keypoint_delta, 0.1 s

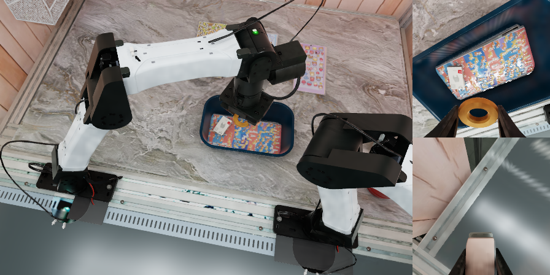R 447 628 -76, 19 86 -47, -91 -2 -41, 30. L 93 604 341, 6 100 5, 82 -2 -57, 45. Camera 725, 0 91 42, 100 0 0

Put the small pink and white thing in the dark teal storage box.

R504490498502495491512496495 L502509502492502505500500500
